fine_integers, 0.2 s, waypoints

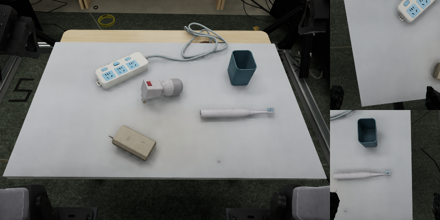R 280 -298 309, 47 -2 -88, -2 -100 1, 94. L 263 274 273, 38 -4 -92, -17 -99 -3, 83. Camera -70 -5 567, 56 0 -83, 0 -100 1
28039,-29753,30874,30356,-293,7628,9400,26306,27400,27262,30640,-2703,6185,8262

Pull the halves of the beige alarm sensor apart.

28039,-29753,30875,30356,-293,7628,9400,23335,17392,19262,26240,-15572,4365,8200
